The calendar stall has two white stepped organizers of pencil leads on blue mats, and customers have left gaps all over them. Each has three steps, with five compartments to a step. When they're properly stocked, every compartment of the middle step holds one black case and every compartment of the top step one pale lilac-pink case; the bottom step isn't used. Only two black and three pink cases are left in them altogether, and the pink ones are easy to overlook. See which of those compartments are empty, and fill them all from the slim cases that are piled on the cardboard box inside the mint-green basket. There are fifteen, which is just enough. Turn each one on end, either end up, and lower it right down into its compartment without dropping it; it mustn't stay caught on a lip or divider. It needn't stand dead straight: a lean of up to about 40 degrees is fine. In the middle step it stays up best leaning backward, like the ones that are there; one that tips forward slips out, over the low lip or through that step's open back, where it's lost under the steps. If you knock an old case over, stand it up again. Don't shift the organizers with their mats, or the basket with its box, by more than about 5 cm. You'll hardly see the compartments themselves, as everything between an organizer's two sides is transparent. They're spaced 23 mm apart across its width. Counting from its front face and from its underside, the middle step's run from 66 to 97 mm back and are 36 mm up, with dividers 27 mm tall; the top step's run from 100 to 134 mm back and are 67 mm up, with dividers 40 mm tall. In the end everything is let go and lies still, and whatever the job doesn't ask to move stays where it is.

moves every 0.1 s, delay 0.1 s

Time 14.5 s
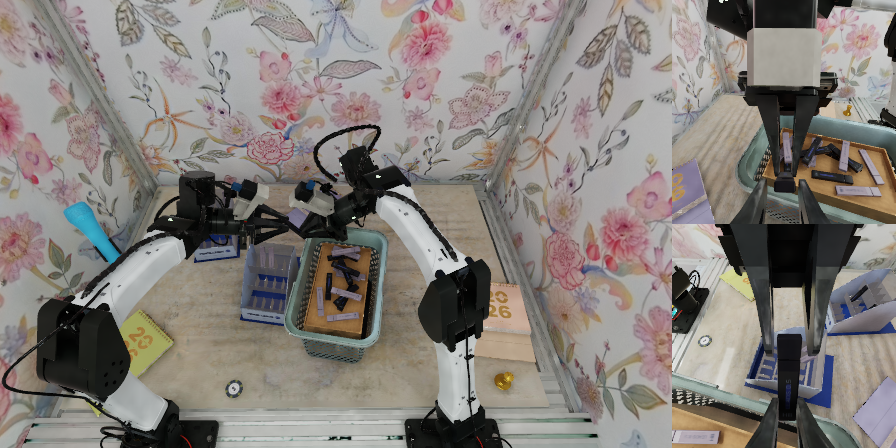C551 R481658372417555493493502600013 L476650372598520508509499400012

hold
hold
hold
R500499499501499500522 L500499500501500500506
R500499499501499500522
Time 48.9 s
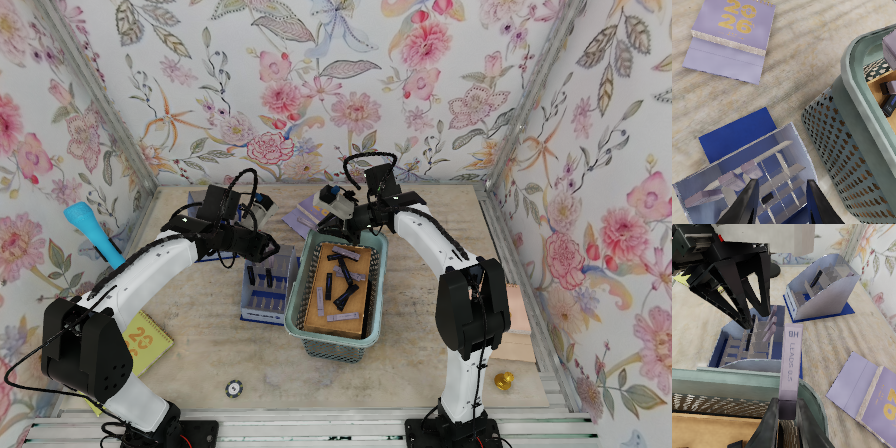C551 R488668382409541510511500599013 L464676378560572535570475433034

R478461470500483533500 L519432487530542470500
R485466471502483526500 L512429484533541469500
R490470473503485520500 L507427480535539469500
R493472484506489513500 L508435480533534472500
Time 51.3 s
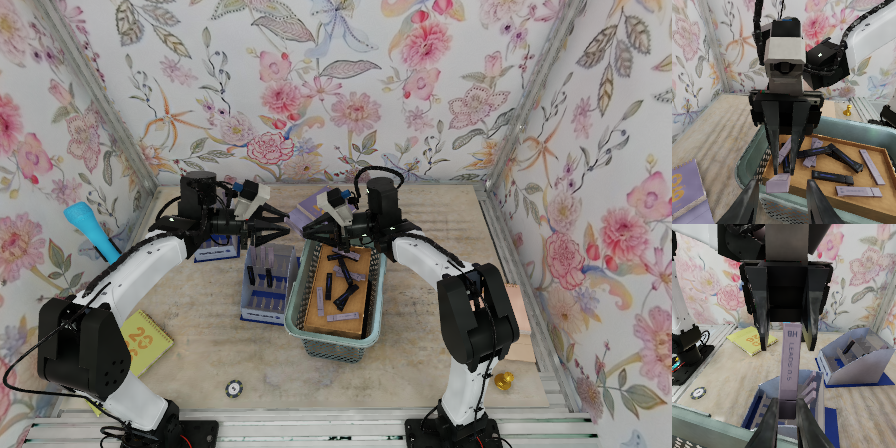C551 R482658372401509493493501600013 L476650372598520509509499400034

hold
hold
hold
L499499499500500500475
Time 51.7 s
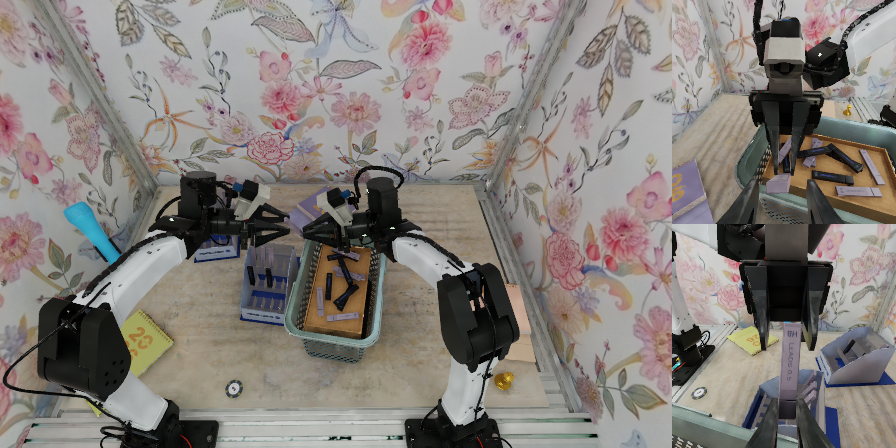C551 R482658372401509493493502600013 L476650372598520509509499400034

L499499499500500500475
L499499500500500500488
hold
hold
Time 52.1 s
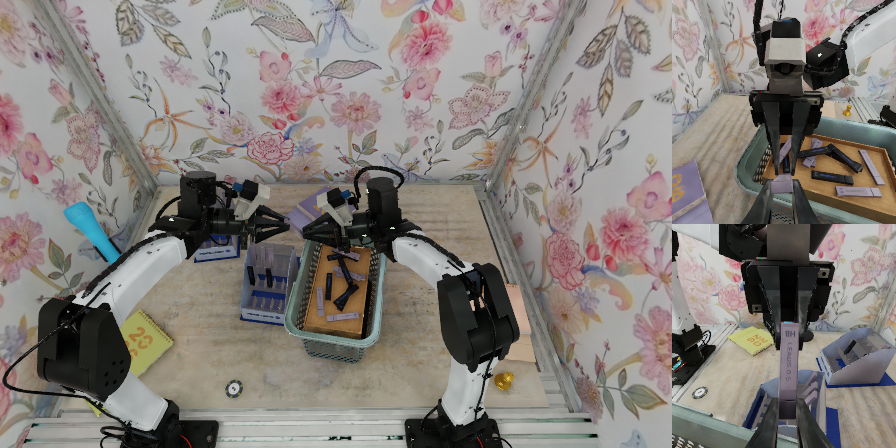C551 R482658372401509492492501600013 L476650372598520509509499400013

hold
R500501501500501500522 L500499500500500500505
R500501501500501500522
R500500501500500500514
R500500500
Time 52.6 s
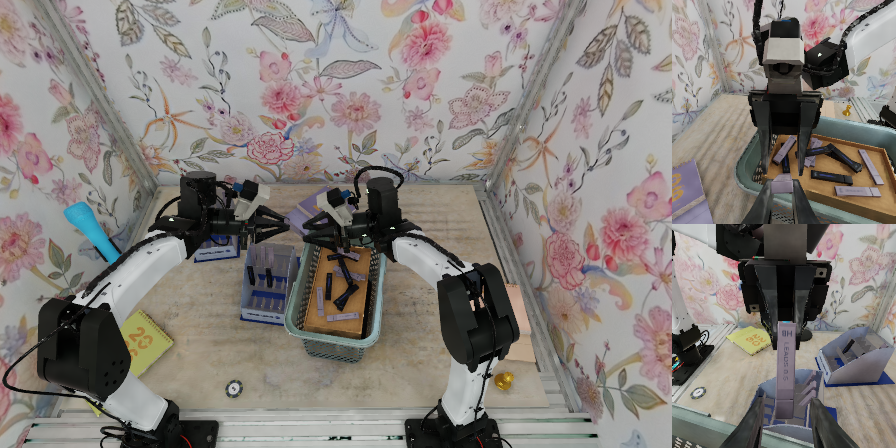C551 R482658372401510493493501600034 L476650372598520508509498400013

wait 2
R505499500
R510498500
R511497501498502497500 L495498500
R511496501497504494500 L490497500
R500500498495508486494 L488499502497496504500
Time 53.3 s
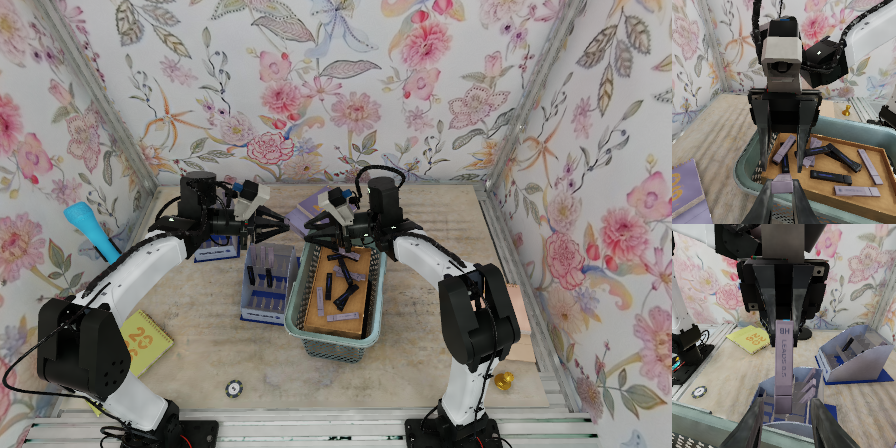C551 R483657372401511494494503600034 L476650371598520508508498400013

R489507494493512477494 L484500507493492507500
R487519484492514467500 L489506514485484513500
R488530472491513459500 L494515520478477519500
R505541461493510453500 L496526521473470523500
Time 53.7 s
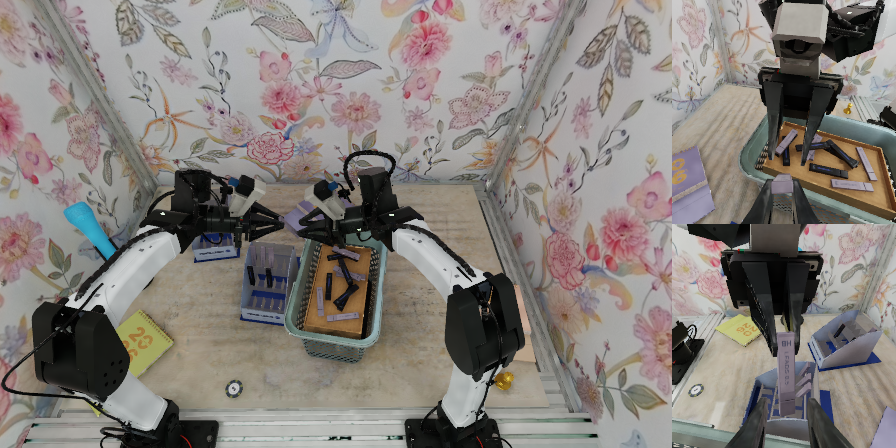C551 R478654369406533504506505600029 L473649374595529515519490402013

R520547455494508449500 L496534521470466526500
R538551450496504447500 L490545518469462528500
R548550446498500446500 L482549518470459529500
R560543444501495445500 L474553517472457530500
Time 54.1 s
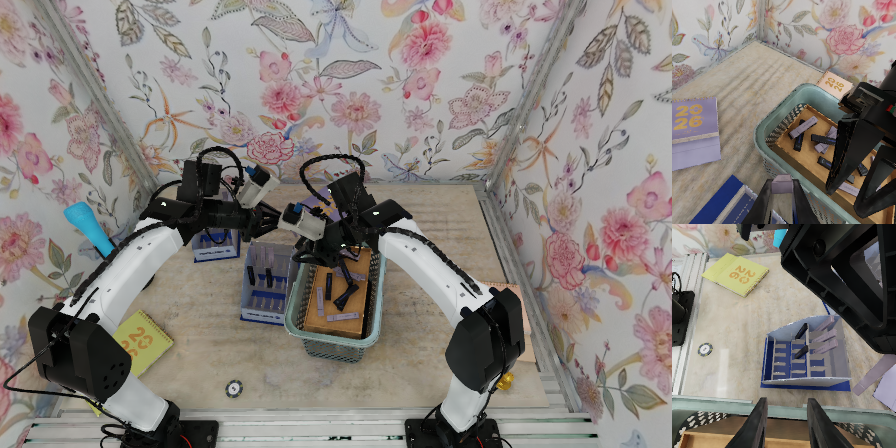C551 R481663355430571508513502599029 L473653376578554531550476417013

R568535443503491445500 L470553514475456530500
R573525448503487447500 L473552511482462526500
R575518453502485448500 L477551508487468522500
R563520466499487457500 L487549508492478516500
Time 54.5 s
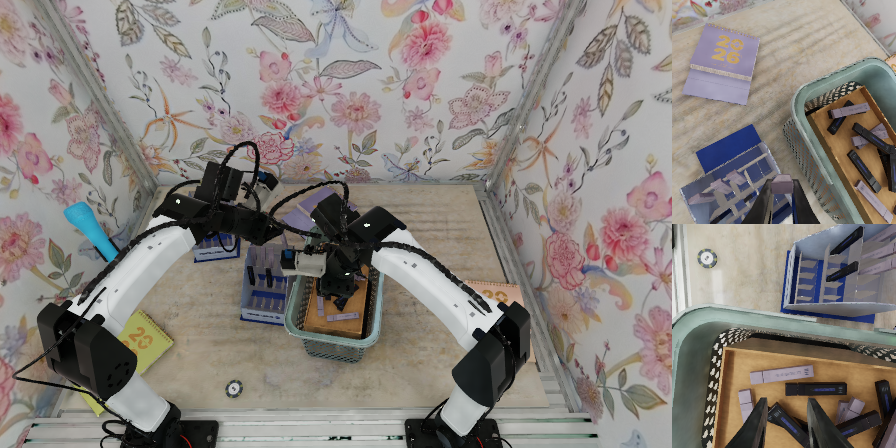C551 R497670340470595507501493600029 L468664378551576541579478443013

R550524475496489465500 L496550507494485511500
R535524484494493475500 L502541507497491507500
R524525488492495482500 L506530509499493505500
R517522490492497487500 L504519511501495503500
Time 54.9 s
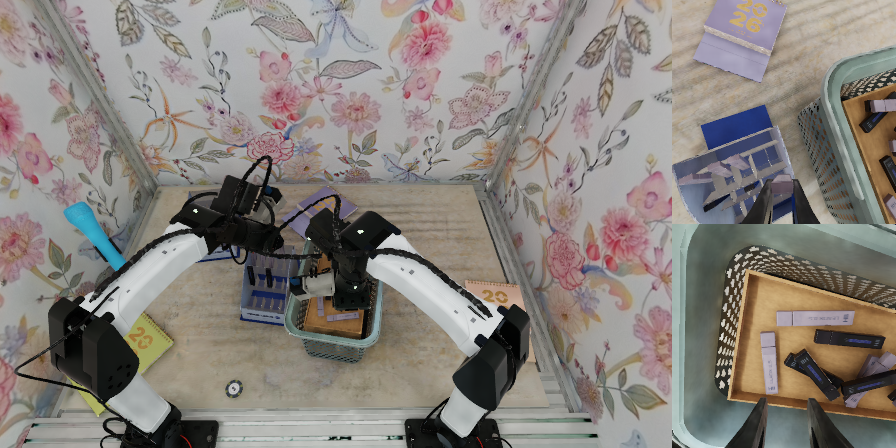C551 R506672336491599507493492599029 L468674376541582540585481451013

R512520491492497489500 L502514511501496503500
R510518492493498490500 L499515510500496503500
R509517492493498491500 L499516508499496503500
R509516492493498491500 L499516508499497503500
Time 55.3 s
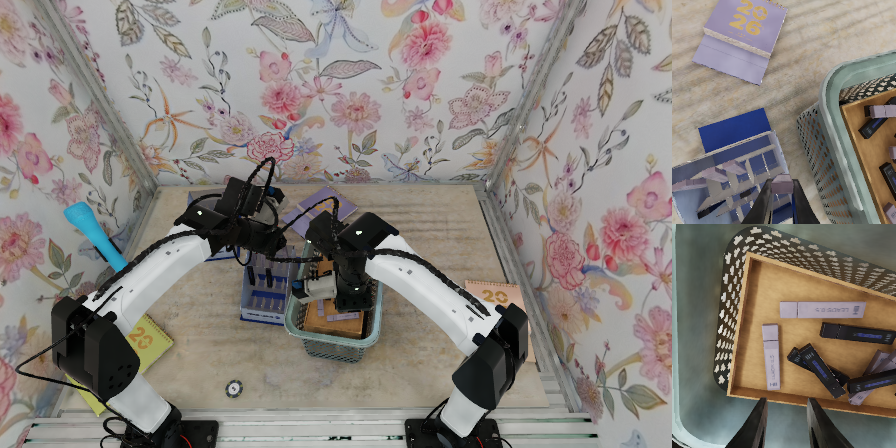C551 R507673336494600507492492599029 L469673377541581542586481452013

R509516491493498492500 L499516508499497504500
R507514492493498493500 L499514506499498503500
R505509494495498495500 L499509503
R503503497498499498500 L499503501
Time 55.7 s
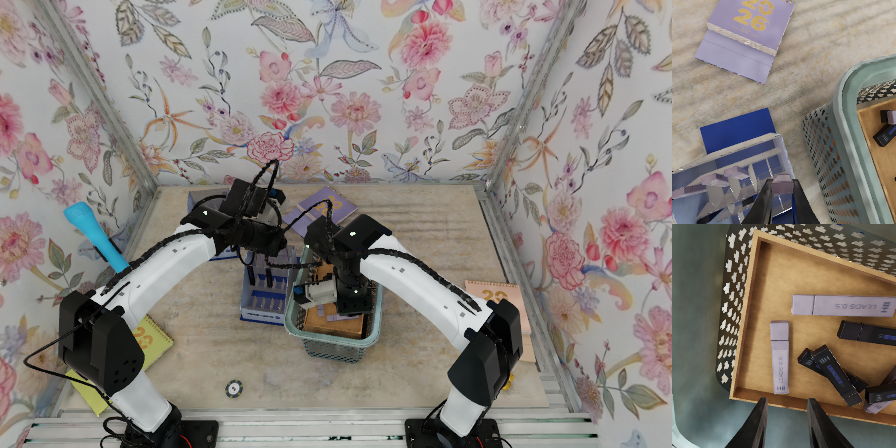C551 R509677334500600501491499600029 L469677378538583542587483454013

R501500498
hold
hold
hold
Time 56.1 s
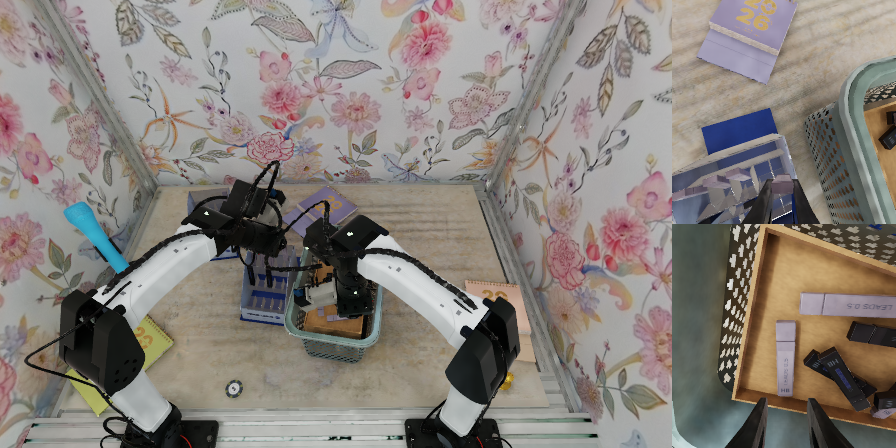C551 R509678334502600500490500600029 L469678379538582542587483454013

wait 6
R500500500 L500501499
R499503501 L500503499
R498507501500499501500 L500507499
R496510503 L500509500
R495510503 L500512501
R495509503502499502500 L501511502
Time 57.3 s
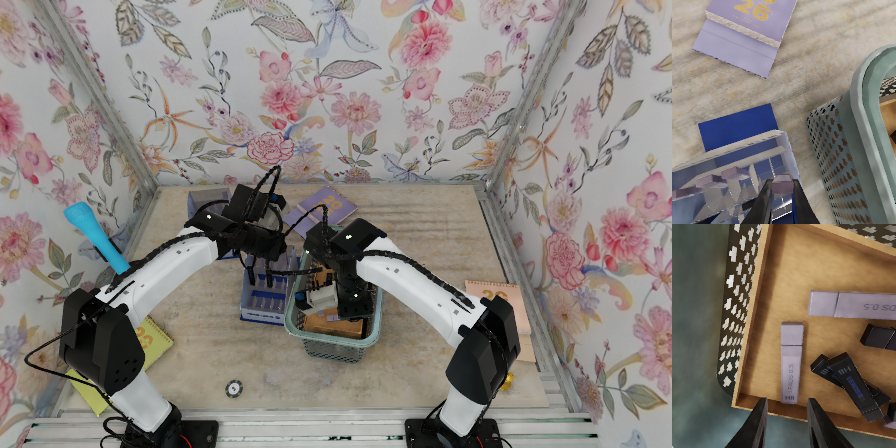C551 R510681333503600498490502599029 L468682378537584541588483455013

R496506502502499503500 L501512503
R496503502502499503500 L501513503503500499500
R496499503502499503500 L501513502503500499500
R496498503502499503500 L501511502503500499500
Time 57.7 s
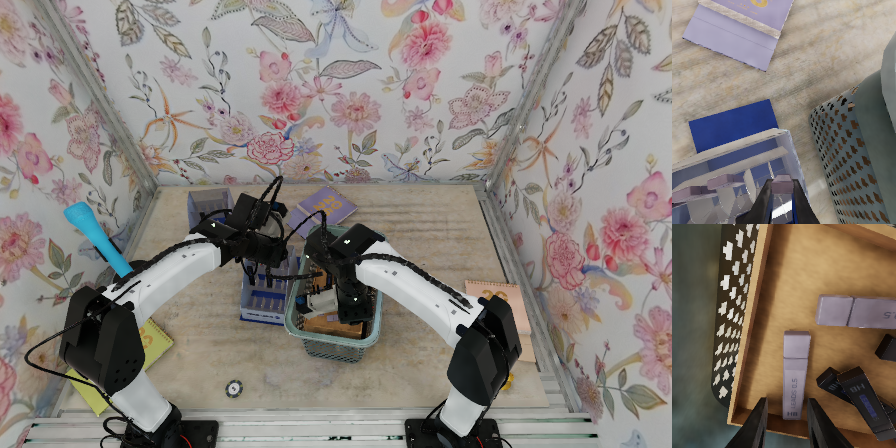C551 R510683333503600498489502599029 L468689377538584540587483454013

R496498503502500503500 L500505503503499499500
R497498502 L500500504503499499500
R497498502 L500498503
R497498502 L499498502
